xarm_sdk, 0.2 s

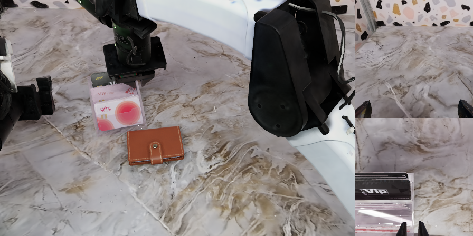R 362 95 84, 30 7 -95, 29 -96 2, 12. L 333 314 97, 95 14 -27, 14 -99 -4, 91. Camera -120 -14 517, 67 4 -74, 5 -100 -1
right.set_servo_cartesian([362.1, 94.6, 84.1, 178.8, -17.7, 17.4])
right.set_gripper_position(108)
left.set_servo_cartesian([333.3, 314.0, 96.8, -172.6, -73.9, 1.0])
left.set_gripper_position(850)

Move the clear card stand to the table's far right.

right.set_servo_cartesian([362.2, 94.5, 62.7, 177.2, -15.9, 18.3])
right.set_gripper_position(104)
left.set_servo_cartesian([333.3, 314.0, 96.9, -172.6, -74.0, 1.0])
